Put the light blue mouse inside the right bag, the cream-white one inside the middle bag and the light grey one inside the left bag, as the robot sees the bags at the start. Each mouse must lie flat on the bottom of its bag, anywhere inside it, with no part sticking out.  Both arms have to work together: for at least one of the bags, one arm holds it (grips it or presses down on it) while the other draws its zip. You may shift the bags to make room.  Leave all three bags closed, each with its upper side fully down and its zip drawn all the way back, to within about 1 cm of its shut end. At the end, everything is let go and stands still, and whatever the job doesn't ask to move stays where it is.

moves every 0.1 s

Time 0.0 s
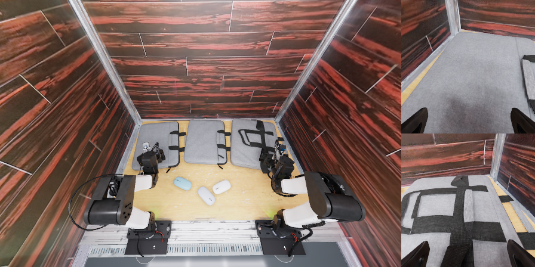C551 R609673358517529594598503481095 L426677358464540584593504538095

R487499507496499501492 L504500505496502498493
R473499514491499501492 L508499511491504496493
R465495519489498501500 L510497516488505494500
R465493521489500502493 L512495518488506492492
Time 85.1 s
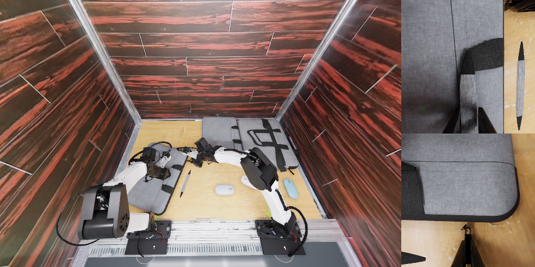C551 R485696351439578514525502597008 L455689325535591520589474464019

R507499517501490500492 L486506495499498508490
R509499521502490500492 L486506495499498507490
R509499518502490501492 L486506495499498507490
R506499512502491501492 L486506495499499507490
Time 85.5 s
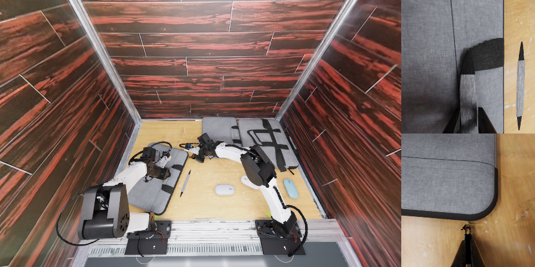C551 R488696358438577512519500598008 L454689325535591520589474464019

R505499511502491502492 L486506495499498507490
R504498513502491502492 L486506495499498507490
R503498515502491503492 L486506495499498508490
R501498519503492504492 L486506495499498508490
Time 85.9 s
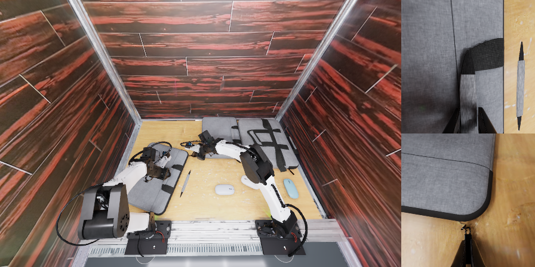C551 R488696362437577509512498599008 L455689325535591520589474464019

R499498520504492504492 L486506495499498507490
R496498520504493504492 L486506495499498508490
R493498519504492505492 L486506495499498508490
R491497519505493505492 L486506495499498508490
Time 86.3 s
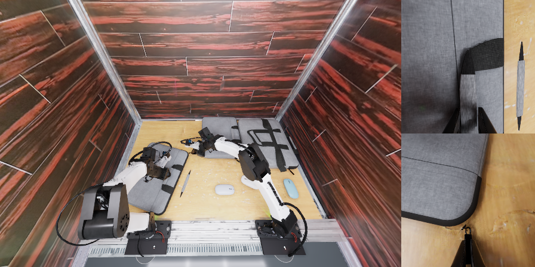C551 R487696367435576507507497600008 L455689325535591520589474464019

R489497518506492506492 L486506495499498508490
R486497516507492506492 L486506495499498508490
R483497516508492507492 L485506495499498508490
R481497513508492507492 L485506495499498508490
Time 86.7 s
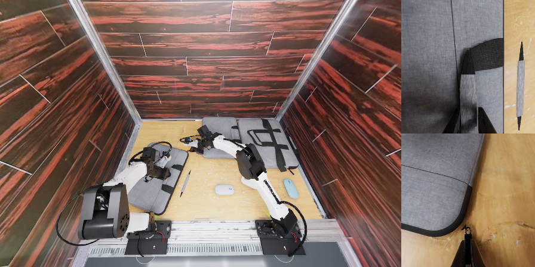C551 R484696371433574506503495600008 L455689325535591520589474464019

R480497510508492507492 L486506495499498508490
R478497509509492507492 L486506495499498508490
R477496508510492507492 L486506495499498508490
R475496507510491507492 L485506495499498508490
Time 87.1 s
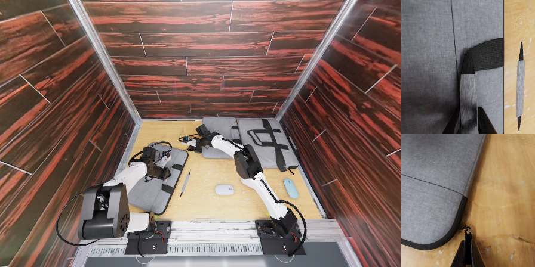C551 R480696373431572505500492600009 L455689325535591520589474464019

R474496506510491507492 L485506495499498508490
R478496505510492506492 L486506495499498507490
R479496505509493506492 L486506495499498508490
R480496505509493506492 L486506495499498508490
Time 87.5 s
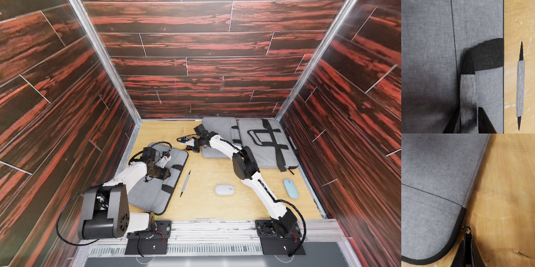C551 R477696374430571505497490599009 L455689325535591520589474464019

R479496505510493506492 L486506495499498508490
R479496506510494507492 L486506495499498507490
R480496507510494507492 L486506495499498508490
R479496507510494507492 L486506495499498508490
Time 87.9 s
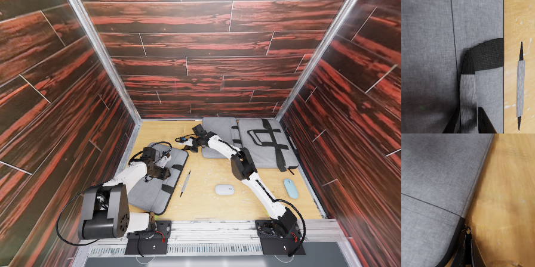C551 R474696375428569505495488599009 L455689325535591520589474464019

R481496507510494507491 L486506495499498507490
R485496505509495506491 L485506495499498508490
R487496505508495506491 L486506495499499507490
R487496504508495505491 L487506495499499507490
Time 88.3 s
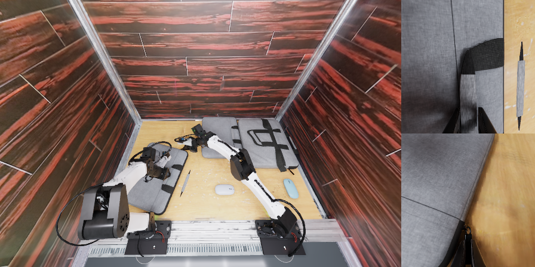C551 R473696375428569504494487599009 L454689325535592521590474464019

R487496504508496505491 L487506495499499507490
R487496504508496505491 L487506494499499507490
R488496504508496505491 L487506494499499507490
R490496505508497505491 L487506494499499507490
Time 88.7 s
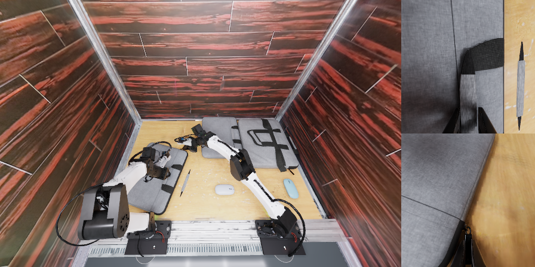C551 R472696375427568504492486599009 L454689325534592521590474465019

R492496506507498505491 L487506494499500507490
R494497506505499504491 L488506494499500507490
R496497505504500502491 L489506494499501507490
R498497503 L489506493499501507490
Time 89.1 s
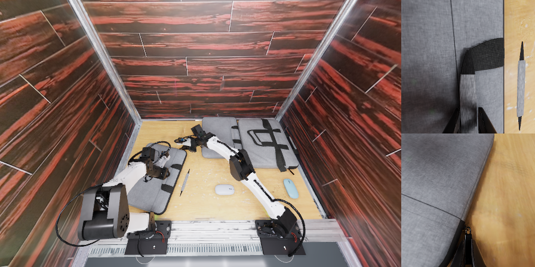C551 R470696376424565505491481598010 L453689326533592522591475467019

R499497502 L489506493499501507490
R500497503 L489506493499501507490
R501497502 L490506493498502506490
R501497501 L490506493498502506490
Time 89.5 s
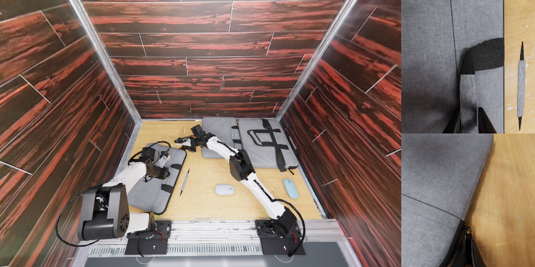C551 R470696376424564506491480598010 L453689326533592522591475467019

R500497501 L490506493499502506490
R501498501 L490506493499502506490
R501498501 L490506493498502506490
R501498501 L490506493498502506490
R501498501 L490506493498502506490
R501498501 L490506493498502506490
R501498501 L490506493498502506490
R501498500 L490506493498502506490
R501498500 L490506493498502506490
R501499501 L494505494499501504490
R500501501 L498504495499501503490
R500500501500500500514 L498504495
R500500500500500500513 L498504495499501503490
R500500499499500500510 L497504495499501503490
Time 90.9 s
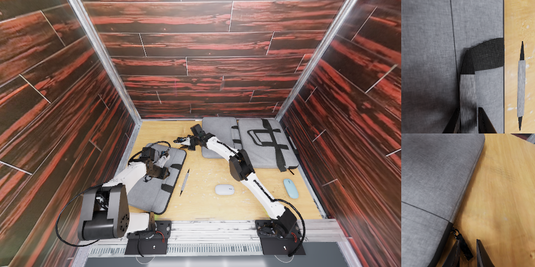C551 R469694380424563513492471595022 L453689326533592522591475467019

R502506488491498499500 L497504495499501503490
R504510482486498499500 L497504495499501503490
R505513480485497498500 L497504495499501503490
R506516483487497499500 L497504495499501503490
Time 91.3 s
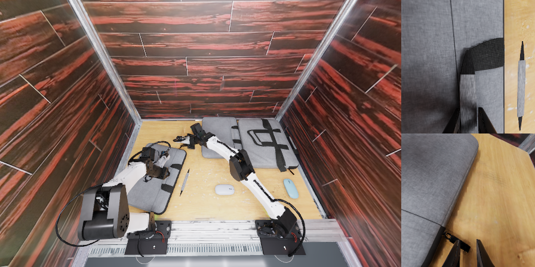C551 R468691381422561515493467594022 L453689326533592522591475467019

R505512490490498501500 L497504495499501503490
R505497494494499502500 L497504495499501503490
R505480497496499503500 L497504495499501503490
R507466492494501501500 L497504495499501503490
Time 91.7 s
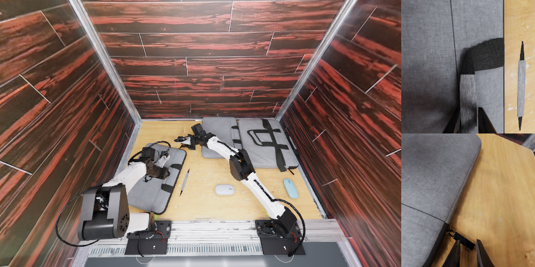C551 R469693381422561513493470595022 L453689326533592522591475467019

R508450488493503499500 L497504495499501503490
R507447486493503498500 L497504495499501503490
R511459481490506495500 L497504495499501503490
R515477478487509491500 L497504495499501503490
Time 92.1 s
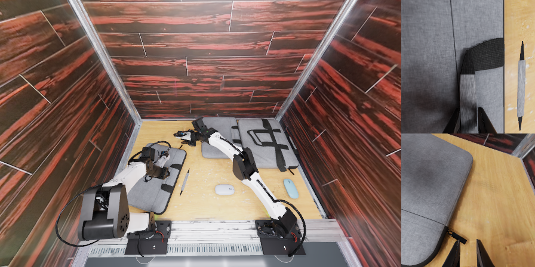C551 R470680380421560514496472596022 L453689326533592522591475467019

R520493474485512490500 L497504495499501503490
R519500470486512491500 L497504495499501503490
R522498464486516491500 L497504495499501503490
R522486464489519493500 L497504495499501503490
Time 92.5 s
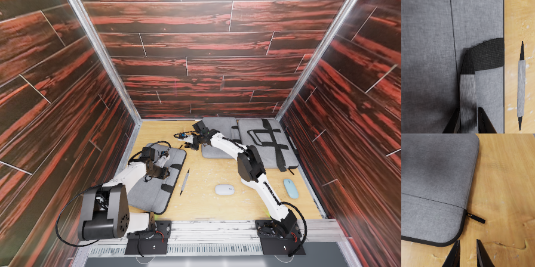C551 R477682371431571514506487599022 L453689326533592522591475467019

R517480473493517496500 L497504495499501503490
R517478474494519497500 L497504495499501503490
R521485473493521496500 L497504495499501503490
R520495476492517495500 L497504495499501503490
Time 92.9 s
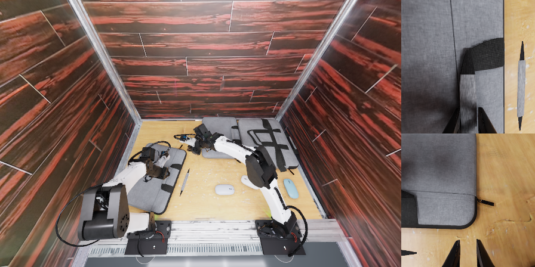C551 R483677362437575521522491597022 L453689326533592522591475467019

R521495473491518495500 L497504495499501503490
R524493470491521494500 L497504495499501503490
R523495472491518494500 L497504495499501503490
R524488471491519494500 L497504495499501503490
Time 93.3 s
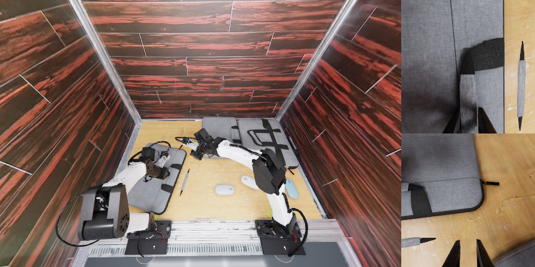C551 R487676355444579526537496593022 L453689326533592522591475467019

R528487469490520494500 L497504495499501503490
R529494471490517493500 L497504495499501503490
R533495468493509496509 L497504495499501503490
R535497466495501500509 L497504495499501503490
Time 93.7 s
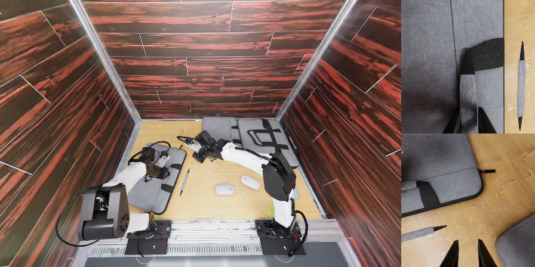C551 R494673348450582528549500587028 L453689326533592522591475467019

R538499464497497502505 L497504495499501503490
R533496467499492506511 L497504495499501503490
R531494470502489510511 L497504495499501503490
R531498470503486511506 L497504495499501503490
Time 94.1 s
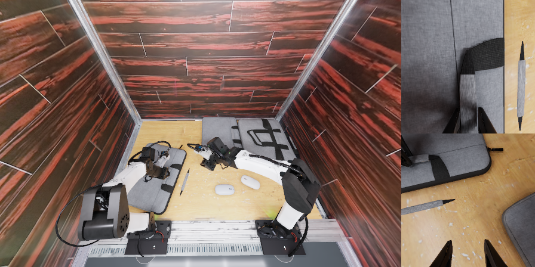C551 R506674337445580524544503590041 L453689326533592522591475467019

R530500468503484511511 L497504495499501503490
R528499468504482512511 L497504495499501503490
R527499467504481513506 L497504495499501503490
R528499465504480513512 L497504495499501503490
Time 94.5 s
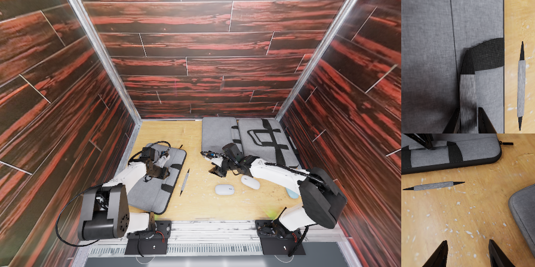C551 R518675330434573519533505594054 L453689326533592522591475467019

R527499464504480513511 L497504495499501503490
R527500463504480512505 L497504495499501503490
R527502461504480512511 L497504495499501503490
R528504460504479512511 L497504495499501503490
